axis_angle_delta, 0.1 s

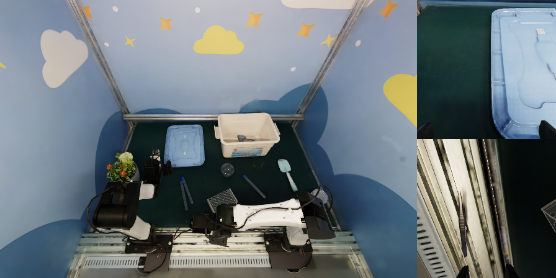R 30 9 92, 7 5 -100, 98 -18 6, 30. L 382 312 70, 87 9 -48, 10 -100 -1, 96. Camera -119 50 884, 64 -1 -77, -1 -100 0

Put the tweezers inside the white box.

right position: -3.4 1.4 -2.1; rotation: -0.38 0.74 -0.55 6.4; gripper: 3.1
left position: 0.0 0.0 0.0; rotation: -0.04 -0.86 0.51 0.1
